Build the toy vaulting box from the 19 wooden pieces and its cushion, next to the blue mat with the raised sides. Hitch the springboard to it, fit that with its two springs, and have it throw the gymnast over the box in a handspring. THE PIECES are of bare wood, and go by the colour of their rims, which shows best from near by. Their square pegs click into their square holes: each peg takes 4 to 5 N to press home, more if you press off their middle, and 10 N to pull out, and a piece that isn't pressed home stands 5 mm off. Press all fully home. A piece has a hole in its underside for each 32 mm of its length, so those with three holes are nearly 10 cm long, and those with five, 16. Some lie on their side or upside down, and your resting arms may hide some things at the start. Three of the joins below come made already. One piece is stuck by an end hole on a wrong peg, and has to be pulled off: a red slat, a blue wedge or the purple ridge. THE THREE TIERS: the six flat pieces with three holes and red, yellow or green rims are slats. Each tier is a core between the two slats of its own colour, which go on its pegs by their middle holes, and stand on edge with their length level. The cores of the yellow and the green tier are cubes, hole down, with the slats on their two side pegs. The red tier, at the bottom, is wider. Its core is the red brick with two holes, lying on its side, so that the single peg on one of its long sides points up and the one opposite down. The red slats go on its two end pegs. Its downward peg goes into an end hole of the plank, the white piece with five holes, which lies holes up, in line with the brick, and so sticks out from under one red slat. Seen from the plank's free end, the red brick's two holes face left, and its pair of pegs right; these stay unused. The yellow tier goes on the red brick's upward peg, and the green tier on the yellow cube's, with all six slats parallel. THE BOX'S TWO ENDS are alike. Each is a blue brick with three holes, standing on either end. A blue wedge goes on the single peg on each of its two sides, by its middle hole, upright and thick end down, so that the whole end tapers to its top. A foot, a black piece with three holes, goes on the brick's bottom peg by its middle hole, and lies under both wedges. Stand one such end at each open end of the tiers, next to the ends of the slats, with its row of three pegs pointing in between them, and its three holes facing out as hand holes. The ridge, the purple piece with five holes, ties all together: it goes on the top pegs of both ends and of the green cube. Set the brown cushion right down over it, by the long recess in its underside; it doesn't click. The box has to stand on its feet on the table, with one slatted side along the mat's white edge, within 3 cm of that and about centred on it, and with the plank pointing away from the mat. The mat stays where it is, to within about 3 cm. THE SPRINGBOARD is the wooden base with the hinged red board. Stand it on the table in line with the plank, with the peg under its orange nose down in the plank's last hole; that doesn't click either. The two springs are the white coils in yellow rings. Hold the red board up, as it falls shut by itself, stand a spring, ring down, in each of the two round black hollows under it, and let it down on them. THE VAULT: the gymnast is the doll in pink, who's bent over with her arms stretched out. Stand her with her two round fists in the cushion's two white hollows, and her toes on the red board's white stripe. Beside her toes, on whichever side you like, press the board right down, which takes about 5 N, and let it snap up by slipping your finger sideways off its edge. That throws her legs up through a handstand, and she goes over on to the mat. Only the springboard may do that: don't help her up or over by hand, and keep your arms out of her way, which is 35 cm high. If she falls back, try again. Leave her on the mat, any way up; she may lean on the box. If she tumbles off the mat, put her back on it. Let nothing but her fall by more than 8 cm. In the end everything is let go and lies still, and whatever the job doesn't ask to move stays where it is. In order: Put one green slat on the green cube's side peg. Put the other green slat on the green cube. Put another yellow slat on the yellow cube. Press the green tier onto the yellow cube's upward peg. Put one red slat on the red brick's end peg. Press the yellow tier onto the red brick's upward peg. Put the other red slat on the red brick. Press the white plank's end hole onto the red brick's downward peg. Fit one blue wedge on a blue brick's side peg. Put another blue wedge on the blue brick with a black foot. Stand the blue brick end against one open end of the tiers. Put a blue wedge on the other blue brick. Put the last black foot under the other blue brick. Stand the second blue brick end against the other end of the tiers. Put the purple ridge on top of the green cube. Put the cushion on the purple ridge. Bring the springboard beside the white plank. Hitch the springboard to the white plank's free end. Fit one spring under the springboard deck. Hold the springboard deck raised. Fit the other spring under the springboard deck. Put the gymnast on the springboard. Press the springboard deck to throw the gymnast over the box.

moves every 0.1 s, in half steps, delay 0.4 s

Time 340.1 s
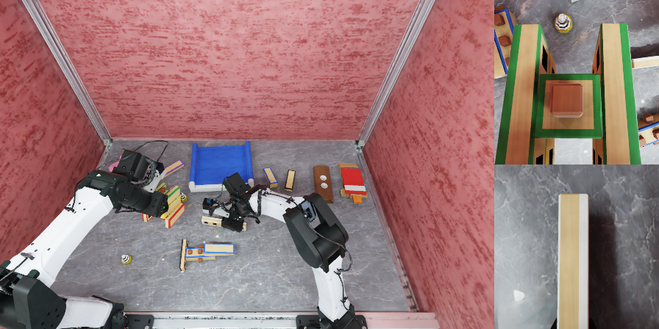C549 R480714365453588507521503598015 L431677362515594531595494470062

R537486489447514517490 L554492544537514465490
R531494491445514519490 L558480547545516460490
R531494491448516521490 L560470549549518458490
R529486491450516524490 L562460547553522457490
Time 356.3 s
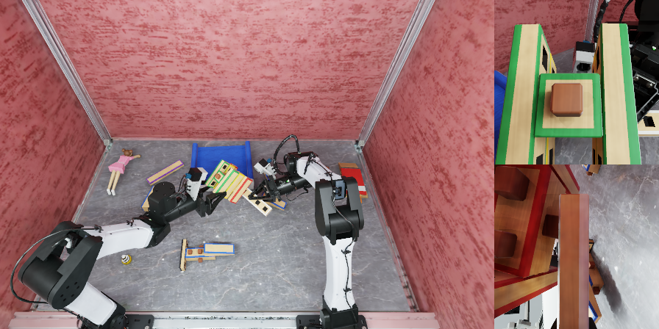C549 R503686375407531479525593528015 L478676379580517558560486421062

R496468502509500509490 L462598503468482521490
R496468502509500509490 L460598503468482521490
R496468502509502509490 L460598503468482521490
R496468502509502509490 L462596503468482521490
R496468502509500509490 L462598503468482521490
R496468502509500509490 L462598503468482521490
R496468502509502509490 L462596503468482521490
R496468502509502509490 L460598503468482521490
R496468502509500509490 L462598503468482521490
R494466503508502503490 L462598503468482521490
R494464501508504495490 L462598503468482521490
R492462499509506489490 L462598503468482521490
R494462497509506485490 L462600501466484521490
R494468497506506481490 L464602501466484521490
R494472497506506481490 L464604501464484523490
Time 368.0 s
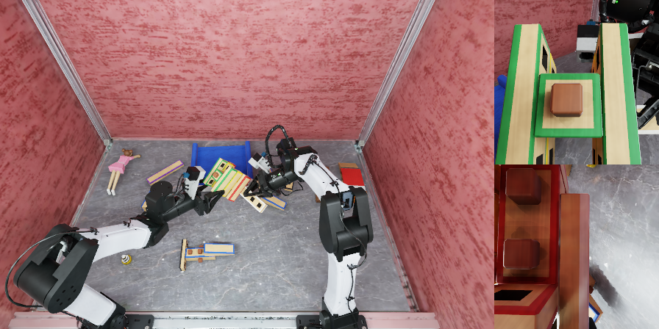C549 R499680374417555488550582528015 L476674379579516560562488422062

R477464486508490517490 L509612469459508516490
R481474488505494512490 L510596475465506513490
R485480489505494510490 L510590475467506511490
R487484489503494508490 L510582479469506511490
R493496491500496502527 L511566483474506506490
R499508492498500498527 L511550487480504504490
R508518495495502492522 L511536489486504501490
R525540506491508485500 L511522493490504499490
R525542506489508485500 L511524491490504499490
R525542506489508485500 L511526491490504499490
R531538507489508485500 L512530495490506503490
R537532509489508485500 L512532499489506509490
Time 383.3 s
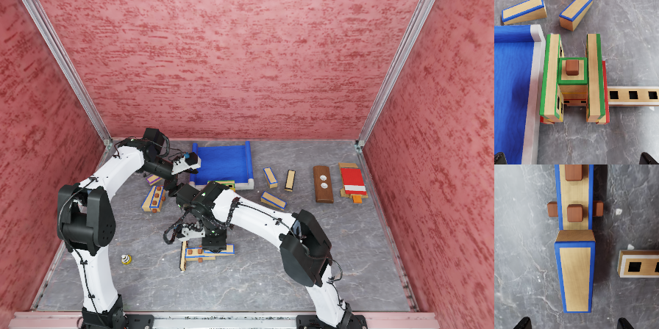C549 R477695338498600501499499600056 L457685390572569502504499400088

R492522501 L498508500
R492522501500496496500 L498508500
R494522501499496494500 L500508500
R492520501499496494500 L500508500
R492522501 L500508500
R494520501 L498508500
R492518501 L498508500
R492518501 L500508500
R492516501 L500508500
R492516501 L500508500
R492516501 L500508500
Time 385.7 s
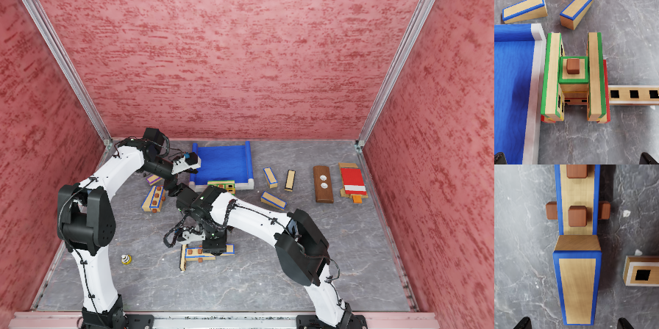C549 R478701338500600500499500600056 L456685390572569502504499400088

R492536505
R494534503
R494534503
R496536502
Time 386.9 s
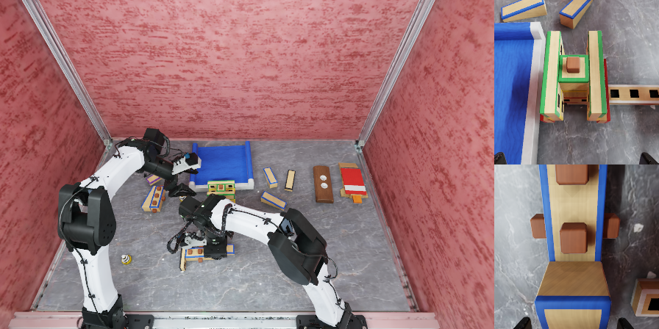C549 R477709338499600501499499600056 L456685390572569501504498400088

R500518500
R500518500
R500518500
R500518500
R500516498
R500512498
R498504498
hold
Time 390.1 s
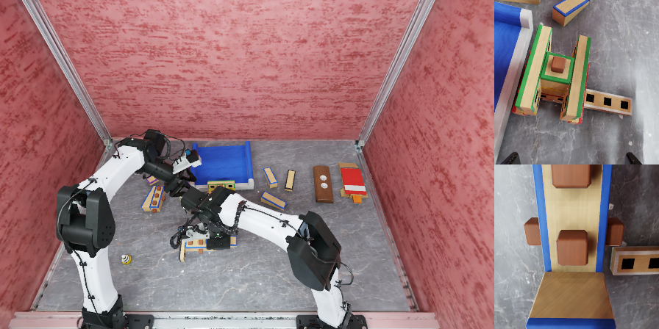C549 R483695340494599510501490600031 L458682383572569495520472406069

R523434562549528552490 L532404433453476486500
R519432561546528550490 L535410435455476486500
R505434554540522543490 L527426445467482487500
R498434552538520541490 L528438453475486488500
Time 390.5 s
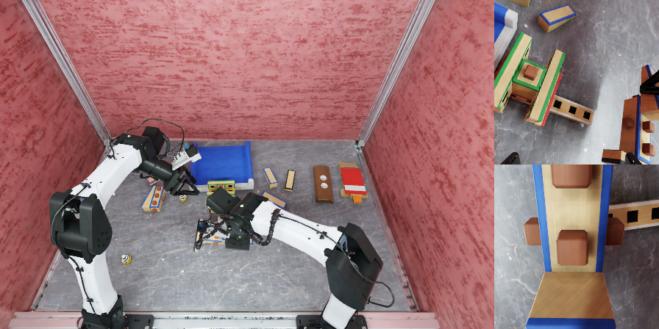C549 R494693342484596525514477596031 L460673376575565490531452418069

R500436548535520539490 L529454459479490490500
R508440543535520537490 L531466463481492490500
R504436542533518535490 L529466469487494489500
R497434540531516533490 L524466476493496489500
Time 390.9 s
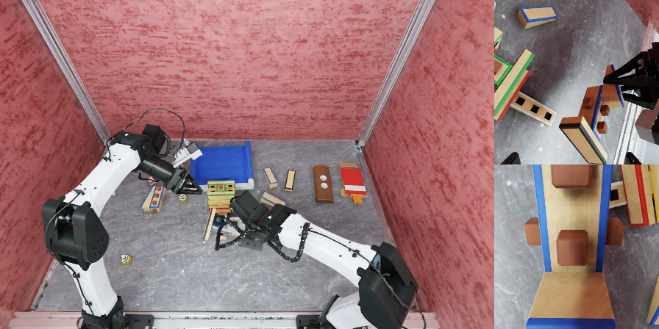C549 R499691346475588539526467591031 L463666370577562487538438431069

R495436539529514532490 L523466482499498490500
R499438538529514532490 L523468482501500490500
R499438536527514530490 L521470482503502490500
R499438534527514530490 L517468485503502490500
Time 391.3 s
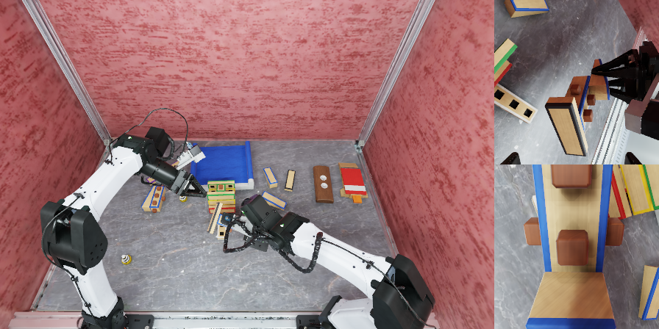C549 R503691347471583548533462586031 L466666366578561483541431440069

R495436535527514530490 L513466487505502490500
R493440531524512526490 L511464487505502490500
R489440531522510524490 L509464485505502490500
R486440529520508522490 L509464485505502490500
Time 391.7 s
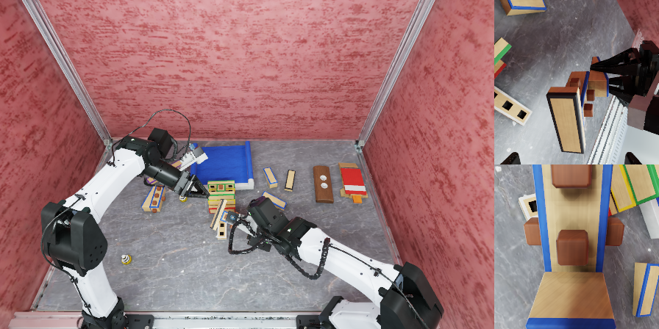C549 R505691349469579553538459583031 L468667365578560483541430441069

R486442527518508523490 L509464485505502490500
R488444527518508523490 L509464485505502490500
R488444527518508523490 L509464485505504490500
R488444527518508523490 L509464485505504490500
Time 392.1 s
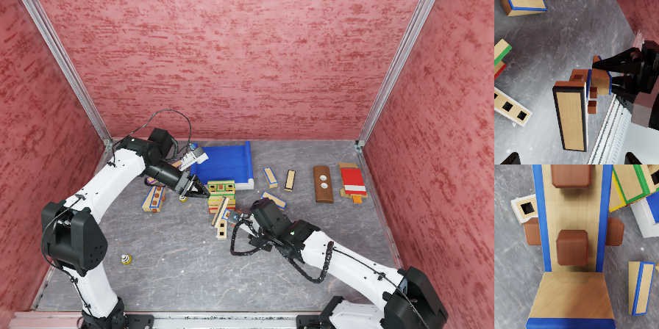C549 R506690349468577555540458582031 L468667366578560483542430442069

R488444525518508523490 L509464485505504490500
R488444525518508523490 L509464485505504490500
R488450523516506519490 L509464485505504490500
R488458521513506517490 L509464485505504490500
R490462519513504515490 L509466485505504492500
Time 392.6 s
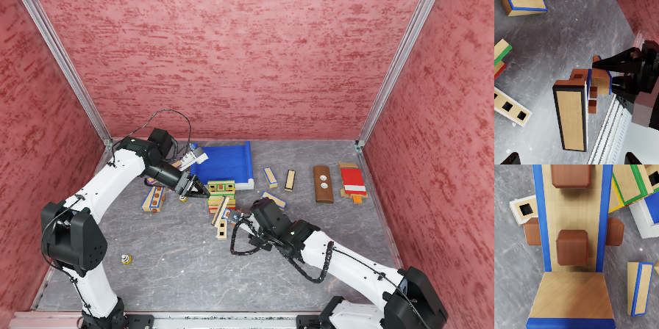C549 R506689350468576556541458581031 L468667366578560484542430442069

R490462519513504515490 L507474489503502494500
R490462519513504515490 L503486494
R490462519513504515490 L502494500
R490462519513504515490 L502496500
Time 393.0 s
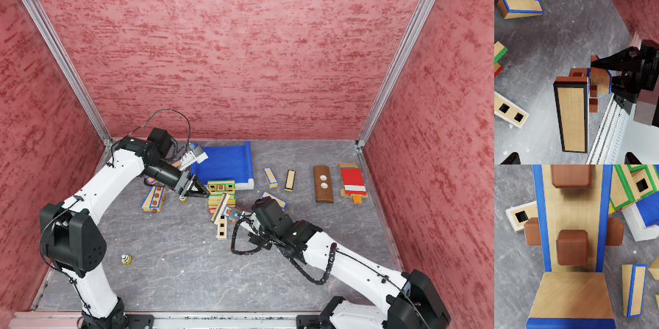C549 R505688350467575558542457580031 L469664365580558484539430441069

R489466517511504513490
R491470515509504511490
R493474513509504509490
R493474513509504509490
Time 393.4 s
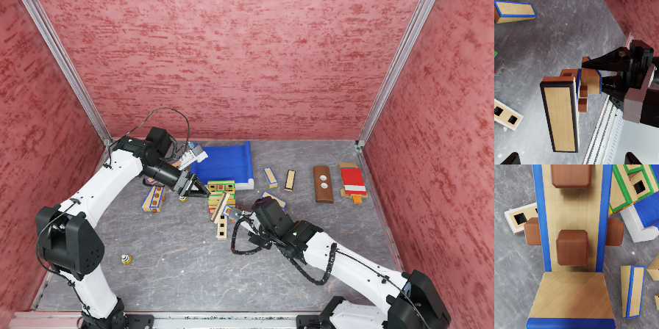C549 R505687351466573559543457579031 L469663364580557484538430440069

R493474513509504509490
R491474513509504509490
R491474513507502509490
R493474511507502509490
R493476509507502509490
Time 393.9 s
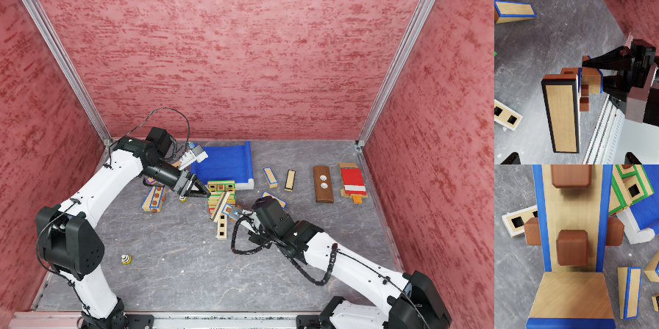C549 R505686351466573559544457579031 L470663364580557484538430440069

R493476511507502509490
R493478509507502507490
R493478509507500507490
R493478509507500507490
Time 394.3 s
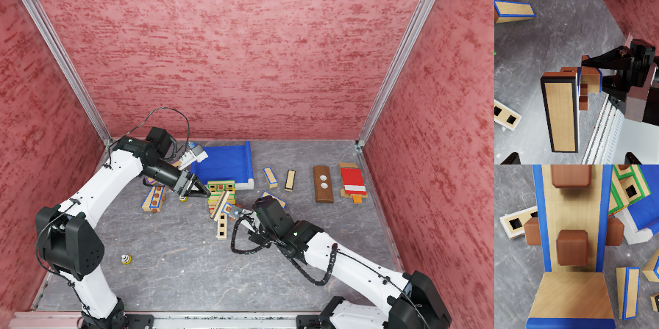C549 R505686351466572560545456578031 L470663364580557484538429440069

R493480509507502507490
R493480509507502507490
R493480509507500507490
R493480509505500508490
R493480509505500508490
R493480509505500508490
R493480507504500506490
R493480507504500506490
R493480507504500506490
R493480507505500508490
R493480507505500508490
R493480507505500508490
R493480507504500506490
R493480507504500506490
R493482507504500506490
R493482507504500506490
R493482507504500506490
R493482507504500506490
R493482507504500506490
R495482506504500506490
R495484506504500504490
R496488504
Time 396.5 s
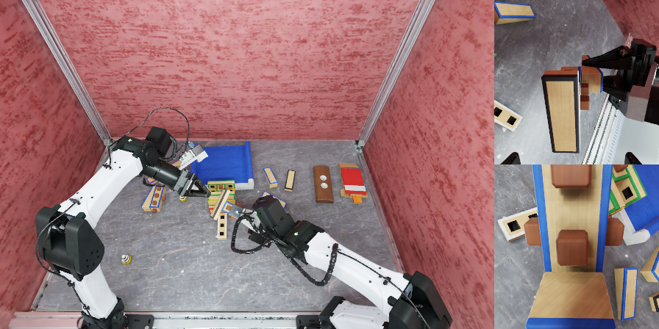C549 R505685352465571561545456578031 L470662364580557484538430440069

R496490504
R496490504
R496490504
R496492504
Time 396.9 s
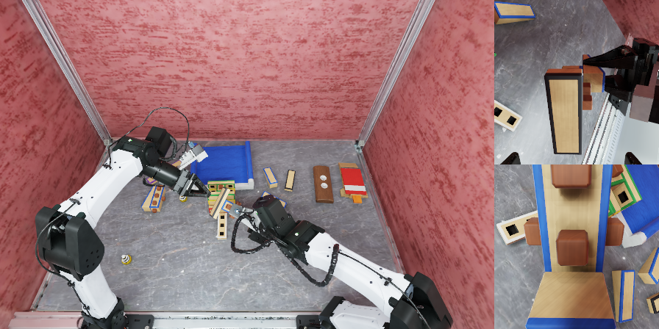C549 R504684352464570562546456577031 L470662364580557484538430440069

R496492502
R496490504 L508508499
R496492502 L518516498
R496492502 L538532493500500498500
R496492502 L551548488
R496492502 L557556487496500498500
R496492502 L556552495
R496492502 L537536505
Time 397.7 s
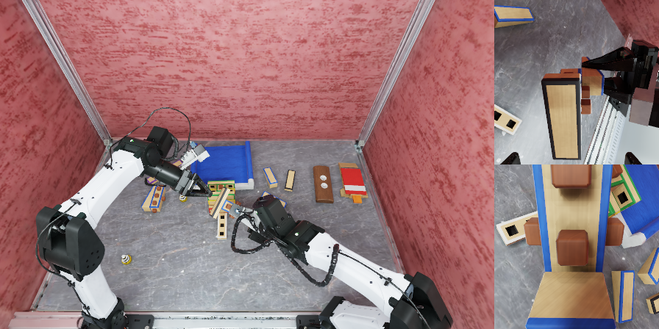C549 R504684352464570562546456577031 L472663363581557484537430438069

R498492502 L523528510500494500500
R498496502 L517524511502492502500
L515530507500494502500
L514532503498494504500
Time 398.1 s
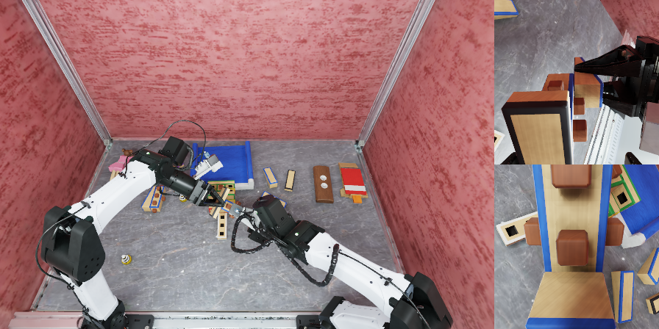C549 R504684352464570562546456577031 L482670359581555480534428439069

L518530502500496504500
L518532504501496506500
L513532507501494506500
L509536507501494508500
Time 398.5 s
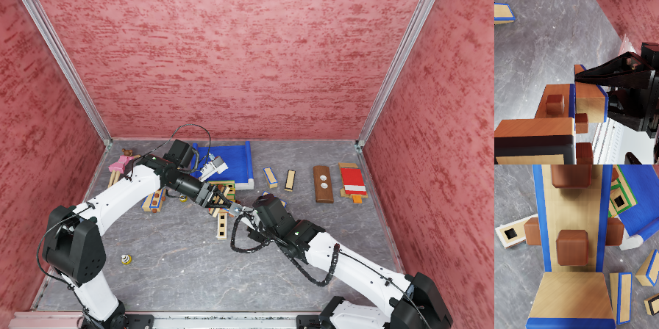C549 R504683353464569562546455577031 L485671359582553481533427440069

L509538507501494508500
L511538507501494508500
L507536507501494508500
L509536507501494508500
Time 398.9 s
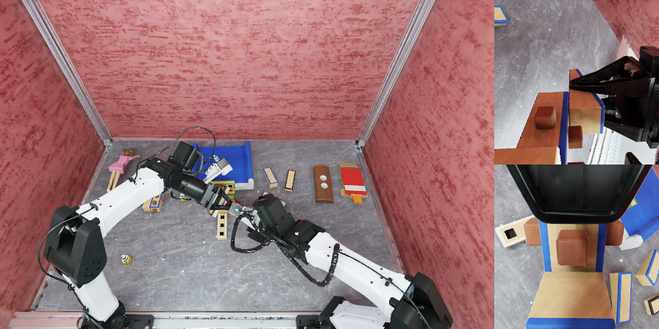C549 R504683353464569562546455576031 L488672359583553481532427439069

L509538507499496508500
L507536507499496508500
L504536506499496506500
L506538505499496506500
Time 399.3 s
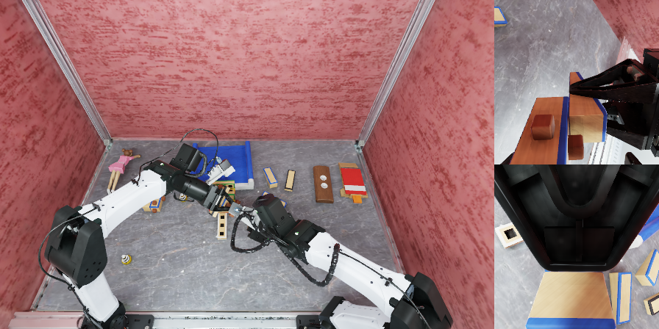C549 R504683353464569562546455576031 L490673358583553482533428439069

L504538506499496506500
L501534506499496508500
L499534506499496508500
L499532506499496508500
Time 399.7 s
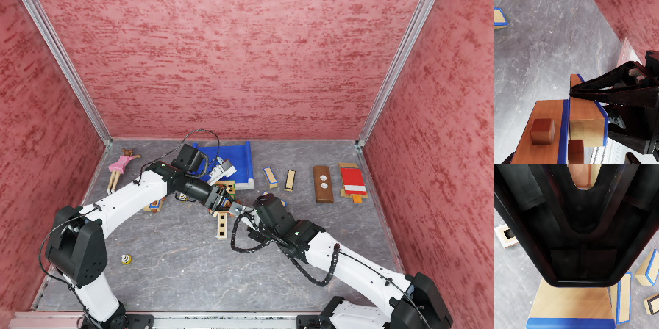C549 R504683353464569563547455576031 L491674358583553482533428439069

L499532506499496508500
L499534506499498508500
L499532506499496508500
L499532506499496508500
L499532506499498508500
L499534506499498508500
L499534506499496508500
L499532506499496508500
L499534506499498508500
L499532506499498508500
L499532506499498508500
L499534506499498508500
L499534506499498508500
L499534506499498508500
L499534506499498508500
L499532506499498508500
L499532506499498506500
L499528506499496506500
L497524506501496506500
L497522506501496506500
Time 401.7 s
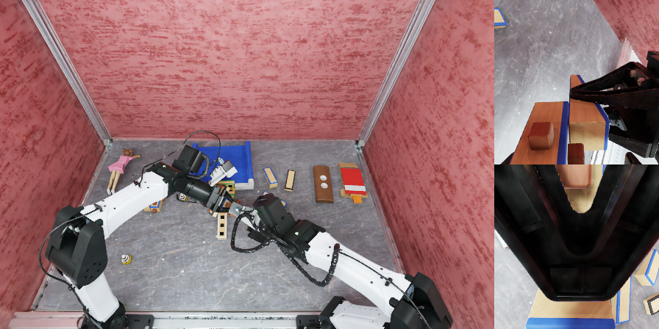C549 R504683353464569563547455576031 L491674358583553482533428439069

L497518506
L497518506
L497518506
L497518506
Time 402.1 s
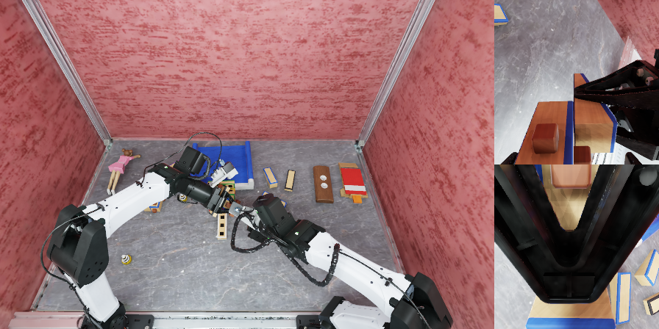C549 R504683353464569563546455576031 L491676358582554482534428439069

L497518506
L497518506
L497516506
L498512504498498502460
L498508504498500500460
L498506502498500500460
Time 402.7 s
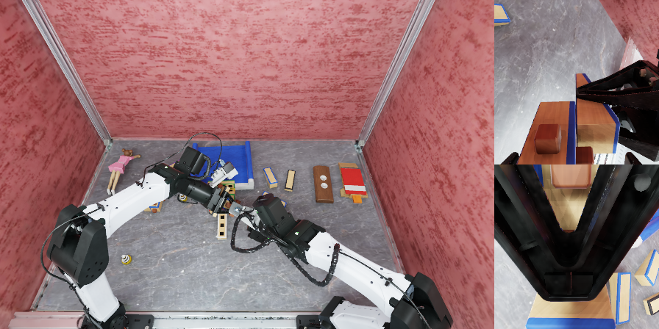C549 R504683353464569563546455576031 L491676358582555483535429439069

L500502500498500498460
L500502500498500498460
L500502500498500498460
hold
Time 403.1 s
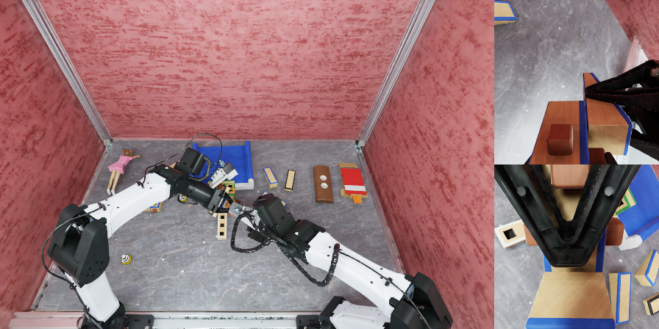C549 R504683353464569563546455576031 L491678359581556484537429439042

hold
hold
hold
hold
R496490500502500504490 L487520515501494510490
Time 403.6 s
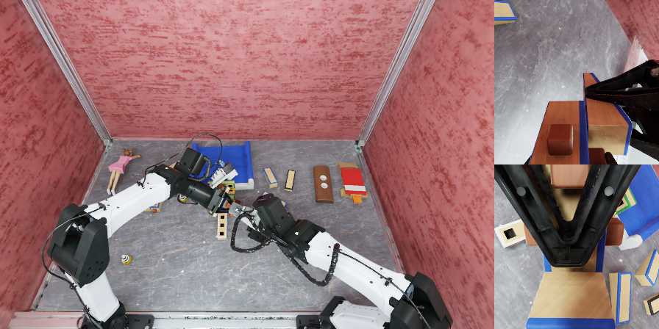C549 R504683353464569562546455576031 L491678359581556484536429439042

R494480501504498506490 L474540530504486520490
R494480501504498506490 L476540528504486520490
R492470503507498507490 L463554539506480526490
R488464503509496509490 L456566548507476532490
R488460503509496511490 L448574553507474536490
R488452503511496513490 L441582557508472542490
R486448501511496515490 L437588562508470545490
R486444501511496515490 L431592566508468547490
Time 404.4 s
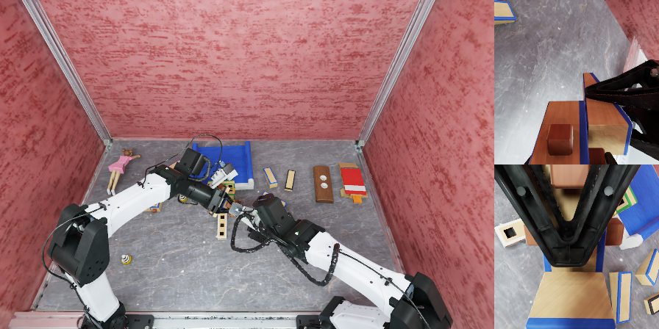C549 R504684353464570562546455577031 L491678359582555483536429440042

R486442501513496515490 L429594566508466547490
R486440501513496517490 L426598569508466549490
R486436501513496517490 L422602571509464553490
R486436501513496517490 L424602571508464551490
R486436501513496517490 L424602571508464551490
R484432499514496519490 L420604573511464553490
R484432499514496519490 L420604573511464553490
R484432501516496519490 L427590560506468548490
R492466497507498509490 L462536527506486528490
R499498492 L485502513509494513490
R501504490 L491492507507498507490
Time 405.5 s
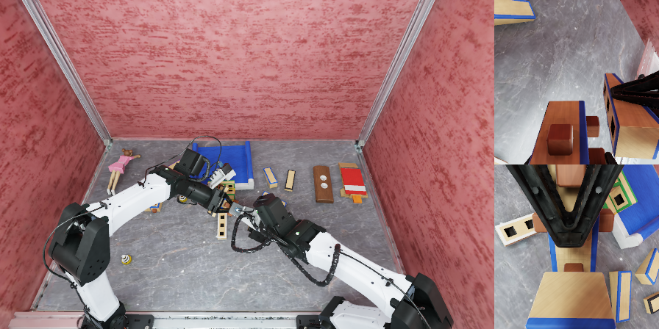C549 R503679353461566564547455575031 L484688366574567494553436444042

R501504490 L494490504506498505490
R501504492 L494490504504498504490
R501504492 L496488504504500504490
R503506492 L496488502
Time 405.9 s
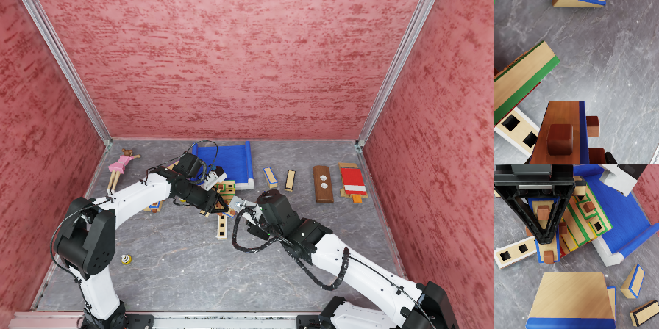C549 R502674354458561567549453574031 L480694369567574498562442447042

R503506492 L496488502
R503504492 L496488502
R503504492 L496488502
R503506492 L496488502
R503504492 L496488502
R503504492 L496488504
R503504492 L496488504
R503506492 L498486504
R503504492 L501484506506500499490
R503506492 L501484506506500499490
